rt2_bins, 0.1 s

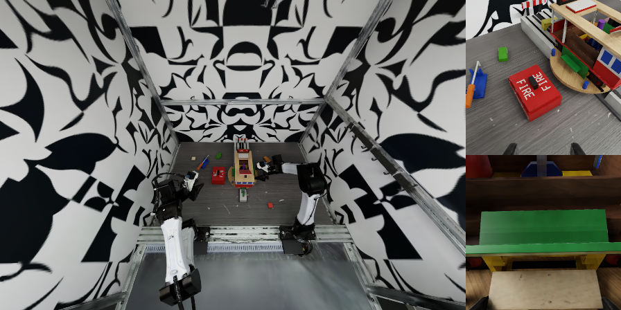R 370 -94 73, 2 92 -39, 100 -2 1, 74. L 212 255 242, 74 -49 -46, -55 -84 0, 36. Camera -116 79 904, 62 -1 -78, -1 -100 1

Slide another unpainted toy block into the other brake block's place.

0 128 128 129 129 128 128 162 128 128 128 128 128 128 152
